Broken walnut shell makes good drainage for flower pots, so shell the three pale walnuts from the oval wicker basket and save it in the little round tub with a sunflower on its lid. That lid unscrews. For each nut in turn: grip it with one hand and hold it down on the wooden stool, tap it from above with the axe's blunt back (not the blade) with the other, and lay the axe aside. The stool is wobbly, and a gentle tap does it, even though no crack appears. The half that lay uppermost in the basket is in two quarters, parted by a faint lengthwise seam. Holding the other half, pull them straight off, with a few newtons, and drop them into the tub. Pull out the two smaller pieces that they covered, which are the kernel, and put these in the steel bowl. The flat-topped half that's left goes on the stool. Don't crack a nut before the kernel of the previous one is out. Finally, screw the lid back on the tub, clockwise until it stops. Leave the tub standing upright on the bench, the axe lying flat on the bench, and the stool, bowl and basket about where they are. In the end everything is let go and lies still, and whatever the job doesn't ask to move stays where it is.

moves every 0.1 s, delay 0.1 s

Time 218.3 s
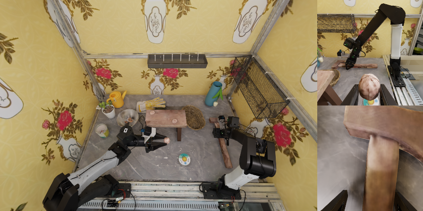C550 R602717365499588548600500503065 L505651320600501499499499400029

R469453501508508523500
R450451494509510535500
R438453486508510543500
R428460474504505547500
R424464467501501548500
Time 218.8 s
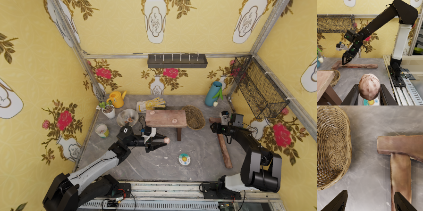C550 R590699365478577560596529497065 L505650320600501499499499400029

R426461466500497547500
R428458465499494546500
R431454464498491545496
R434452463497488544500
R436448462496485542500
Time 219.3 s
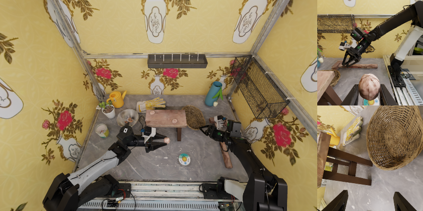C550 R566686354443555561571571502064 L505650320600501499499499400029

R438445462495482540500
R441441460493479537500
R445440459491477535500
R450442456489476530500
R453445452487475527500
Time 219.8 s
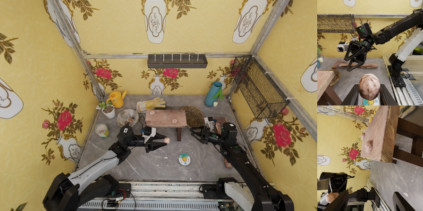C550 R539665339410519539524597509062 L505651320600501498498499400029

R457451451487475521500
R460457450487476517500
R465470463492484512500
R468482476496491507500
R472492491498498504500
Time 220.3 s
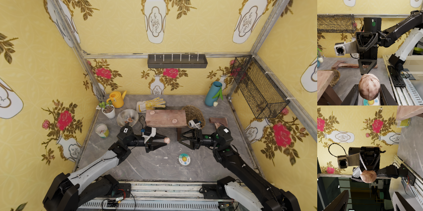C550 R521650322400500506500600500062 L505651320600501498498499400029

R474498502498503502500
R477496506499505501500
R479492506501505502500
R481488504502503502500
R482490501502501502500
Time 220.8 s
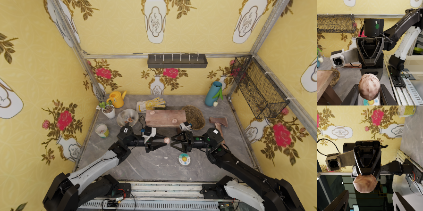C550 R510652319400500501500600495062 L505651320600501498498499400029

R488491502502502502500
R494491503503503502500
R498490504503504503500
R499489504504503503500
R499489503504503503500
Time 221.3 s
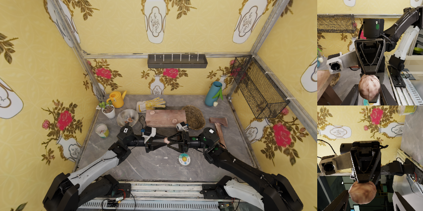C550 R507652319400501500501600493062 L505651320600501498498499400029

R499490503503502502500
R499490503503502502500
R499490503503502502500
R499491503503502502500
R499491502503502502500
R499493502502502502500
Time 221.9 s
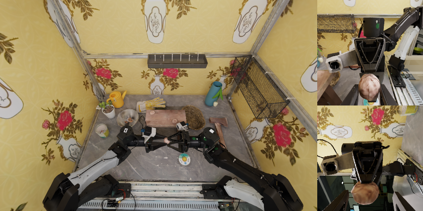C550 R507651319400500501500600494062 L505651320600501498498499400029

R499493502502502502500
R499494502502502502500
R499494502502502502500
R499494502502502502500
R499494502502502502500
R499494501502502501500
R499495501
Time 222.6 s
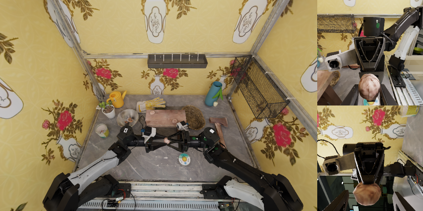C550 R507650319400499501499600495062 L505651320600501498498499400029

R500496501
R500496501
R500496500
R500496500
R500496501
R500496500
R500496500
R500496500501501501492
R500496500501501501492
R500496500501501501484
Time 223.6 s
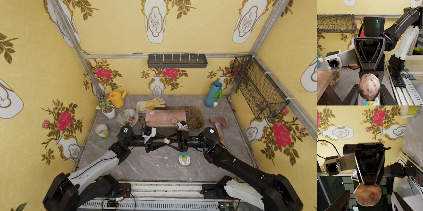C550 R507650319400499502499600495056 L505651320600501498498499400029

R500496500501501501484
R500496500501501501484
R500498500501501500484
R500499500500500500484
R500499500500500500484
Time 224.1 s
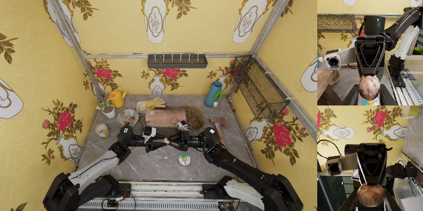C550 R507650320400499502498600497036 L505651320600501498498499400029

R500499500500500500492
R500499500500500500492
R500499500500500500492
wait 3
L492500497500502500490
L486501494499504501490
L479503497497502502490
